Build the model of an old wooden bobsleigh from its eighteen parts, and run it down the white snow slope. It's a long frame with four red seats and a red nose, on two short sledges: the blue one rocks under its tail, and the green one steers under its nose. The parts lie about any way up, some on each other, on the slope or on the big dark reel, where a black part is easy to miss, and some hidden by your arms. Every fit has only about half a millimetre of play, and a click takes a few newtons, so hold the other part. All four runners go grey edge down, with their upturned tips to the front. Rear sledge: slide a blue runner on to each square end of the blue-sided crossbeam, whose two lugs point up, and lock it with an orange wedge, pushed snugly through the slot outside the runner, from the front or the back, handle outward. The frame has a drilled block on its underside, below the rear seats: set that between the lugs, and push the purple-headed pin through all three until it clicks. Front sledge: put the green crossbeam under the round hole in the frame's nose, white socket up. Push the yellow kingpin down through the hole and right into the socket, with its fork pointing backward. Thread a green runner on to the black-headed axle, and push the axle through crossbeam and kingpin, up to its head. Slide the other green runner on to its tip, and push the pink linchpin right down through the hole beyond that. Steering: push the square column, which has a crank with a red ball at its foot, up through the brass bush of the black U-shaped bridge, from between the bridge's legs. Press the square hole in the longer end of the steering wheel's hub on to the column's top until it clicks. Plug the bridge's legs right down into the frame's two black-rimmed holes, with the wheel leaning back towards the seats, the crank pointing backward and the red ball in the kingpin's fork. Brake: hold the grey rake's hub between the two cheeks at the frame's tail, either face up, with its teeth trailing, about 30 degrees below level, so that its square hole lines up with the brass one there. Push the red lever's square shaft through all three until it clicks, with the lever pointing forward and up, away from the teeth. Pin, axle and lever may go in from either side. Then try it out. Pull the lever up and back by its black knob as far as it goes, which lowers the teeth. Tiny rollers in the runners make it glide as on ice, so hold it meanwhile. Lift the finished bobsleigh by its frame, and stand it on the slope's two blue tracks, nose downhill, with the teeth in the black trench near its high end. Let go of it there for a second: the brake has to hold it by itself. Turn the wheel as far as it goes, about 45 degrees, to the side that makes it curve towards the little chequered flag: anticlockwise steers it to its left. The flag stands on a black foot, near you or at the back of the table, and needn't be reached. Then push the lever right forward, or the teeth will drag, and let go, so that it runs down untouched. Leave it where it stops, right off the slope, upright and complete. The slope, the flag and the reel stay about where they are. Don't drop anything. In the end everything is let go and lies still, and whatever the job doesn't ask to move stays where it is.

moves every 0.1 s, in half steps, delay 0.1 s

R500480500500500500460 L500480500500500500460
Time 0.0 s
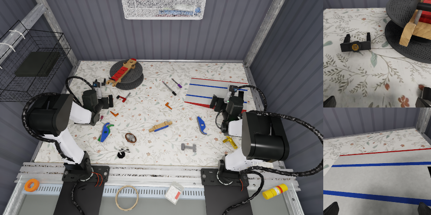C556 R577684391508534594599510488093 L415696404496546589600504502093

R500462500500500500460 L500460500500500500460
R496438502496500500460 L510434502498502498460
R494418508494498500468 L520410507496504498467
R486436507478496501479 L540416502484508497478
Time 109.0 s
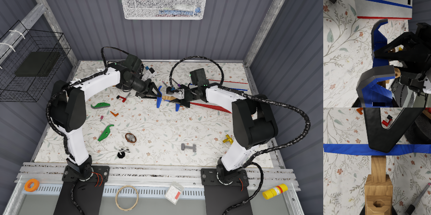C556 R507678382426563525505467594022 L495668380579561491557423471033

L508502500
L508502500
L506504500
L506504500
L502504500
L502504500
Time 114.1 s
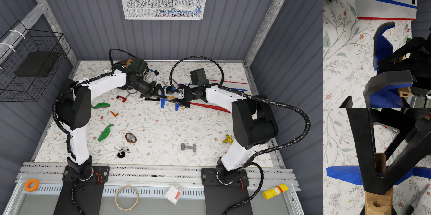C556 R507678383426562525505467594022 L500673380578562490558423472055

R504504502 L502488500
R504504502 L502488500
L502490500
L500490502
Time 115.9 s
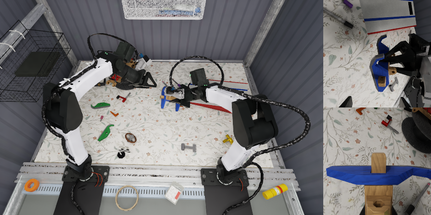C556 R507678383426562525505467594022 L486657387572569506564438454055

L398546509521504557500
L396560503517506559500
L416556500510506550500
L418562494504506548500
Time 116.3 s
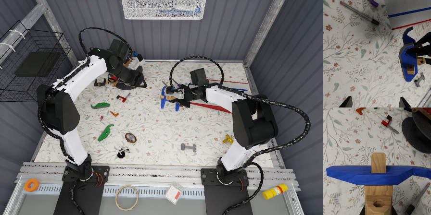C556 R507678383426562525505467594022 L475659390558580514573457447055

L415574486500506548500
L415578480496506546500
L411584474492508546500
L411584472492510546500
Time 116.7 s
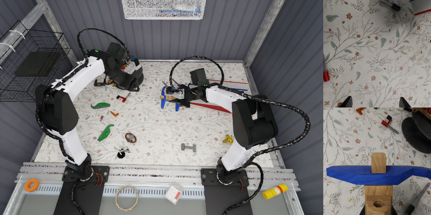C556 R507678383426562525505467594022 L464666389542590515577474442055

L413582470490510546500
L410582466488510547500
L410580464486512547500
L410578460486512547500
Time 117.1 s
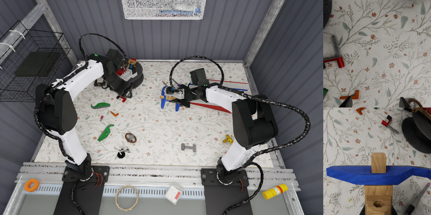C556 R507678383426562525505467594022 L453676387527596512577486438055

L414578458484512545500
L422574457484512541500
L430566463486510535500
L445552470487508529500
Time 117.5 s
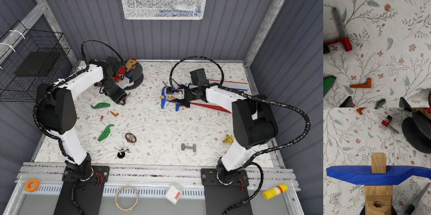C556 R507678383426562525505467594022 L444684383513599506574494433055

L457550478491504522500
L467550479491504520500
L469554479491502518500
L471552481491500516500
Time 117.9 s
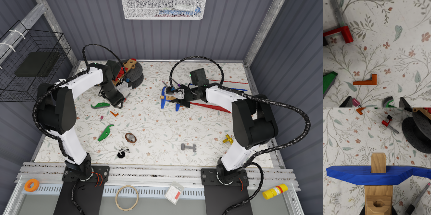C556 R507678383426563525505467594022 L440688381508600505572498431055

L473550481491500516500
L475544481491500514500
L475544481489498515500
L477546481489498515500
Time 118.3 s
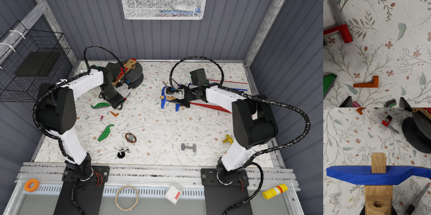C556 R507678383426563525505467594022 L440691381507600505572499430055

L477552479489498515500
L477552477487498515500
L477546477487498515500
L477540479487498515500
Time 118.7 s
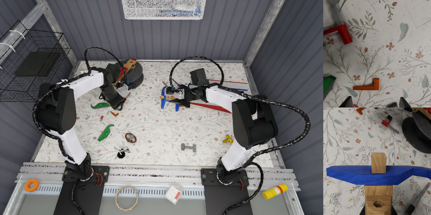C556 R507678383426563525505467594022 L439692381506600506572500430055

L477540477487498515500
L477540477487498515500
L477540477487498515500
L481534479487498513500
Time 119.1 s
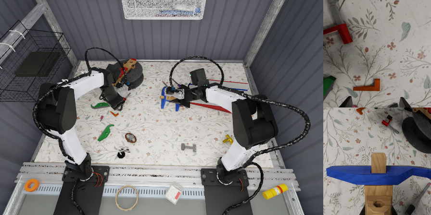C556 R507678383426563525505467594022 L439694381505600505572500430055

L487520485492498508500
L492508490496498504500
L496502492
hold
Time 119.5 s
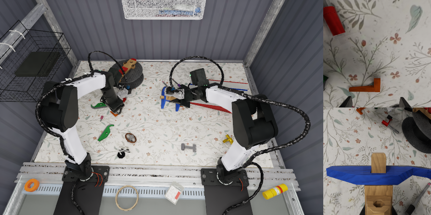C556 R507678383426563525505467594022 L437697379501600501572500430055

hold
L502496498
hold
hold
hold
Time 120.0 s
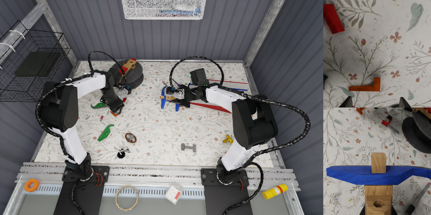C556 R507678383426563525505467594022 L437697379500600500572500430055

hold
hold
hold
L500498502502500500474
L500498502500500500474
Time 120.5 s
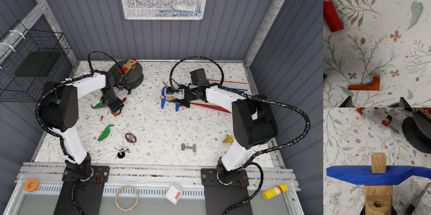C556 R507678383426563525505467594022 L436697378500600500572500431055

L504508502502500498486
L506518502502500496500
L506520502
L506518502
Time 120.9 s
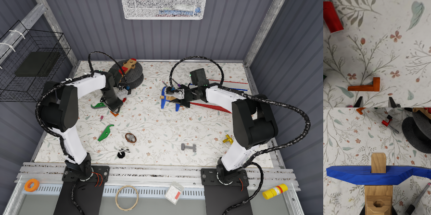C556 R507678383426563525505467594022 L436698378500600500572500431029

L506520504
L506524504
L506524502
L506526502
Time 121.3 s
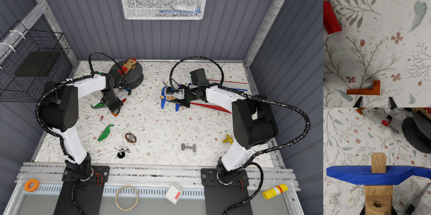C556 R507678383426563525505467594022 L436699379500600501572501431029

L506530502
L506530500
L506532500
L506532500
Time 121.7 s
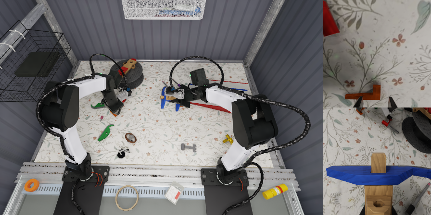C556 R507678383426563525505467594022 L437701379501600502572501431029

L506528500
L506524500
L506520500
L506518500
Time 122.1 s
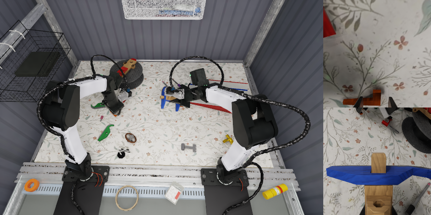C556 R507678383426563525505467594022 L437703379501600502572501431029

L506518498
L504518498
L504514496
L504508498
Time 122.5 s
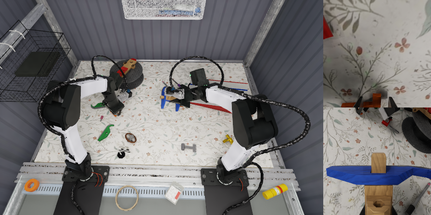C556 R507678383426563525505467594022 L437705379501600501572500431029

L504502500
hold
hold
hold
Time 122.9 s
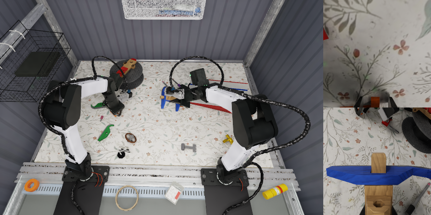C556 R507678383426563525505467594022 L437705379502600501572499431029

hold
L500500500498500500470
L498500500498500500470
L500500500500500500489
L500500500500500500492
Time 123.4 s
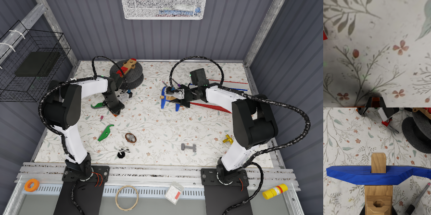C556 R507678383426563525505467594022 L437705379502600501572499431009

L500500500500500500492
L500500500500500500492
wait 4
L500484498
L500470498
R494492502498502506490 L513454511506496496492
R490484504498504510490 L527440527516494489492
R482472505497506518490 L542426550527490483492
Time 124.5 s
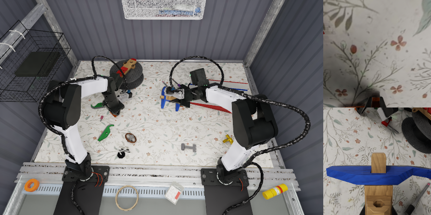C556 R507678383426562526505467594022 L437704378502600499573498432009

R476462503497506524490 L553416560537486476492
R480464501497504522490 L546426554533488478492
R478456501497504524490 L551420558537488476492
R478448501499504526490 L553416564539486472492
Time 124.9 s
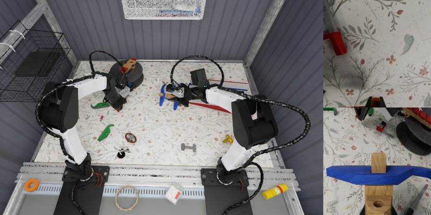C556 R506676384423557528511469594022 L442698383509599509577499436009

R480450499499502524490 L551418562537488474492
R480444497499502524490 L555404566539488470492
R478436497501502526490 L559396567541488468492
R480438497501500526490 L555398560539490470492
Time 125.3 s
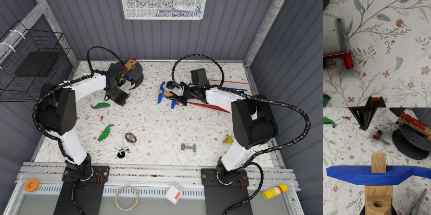C556 R504673385419551528516473595022 L448692389517596520581498441009

R480436493501500526490 L557390557541490468492
R480434493501498526490 L559382557543490466492
R482436491501498524490 L557384555541492466492
R482434491501498526490 L558374553542492464492
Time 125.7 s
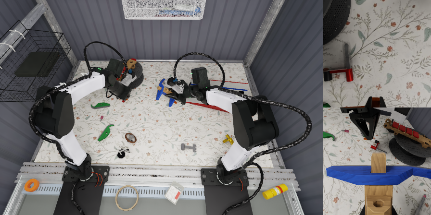C556 R502668385415543529520476595022 L454683393526591532583495445009

R481432487501498526490 L558366551542494462492
R483436487501498524490 L554368548540494464492
R483432485503496524490 L556358546542496462492
R483430485503494526490 L556354540542496460492
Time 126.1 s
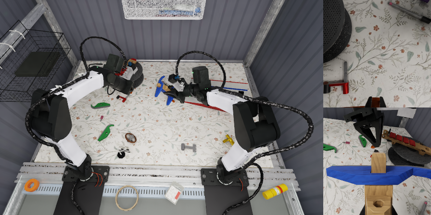C556 R500664385412537529523480595022 L460675397535584541584491447009

R483434483501494524490 L554354536542496460492
R485434481501494524490 L553346532542498458492
R485432481501494524490 L553338530542498456492
R489442480503494518490 L541360524538500464491
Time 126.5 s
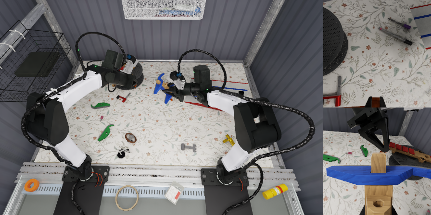C556 R499659384408528527524485596022 L466663400545574550584483449009

R489444482503494518490 L539360520537500466492
R489444480503494518490 L539354514538500464491
R489442476501492520490 L544338510540502458492
R491446478503494516490 L537352510538502464492
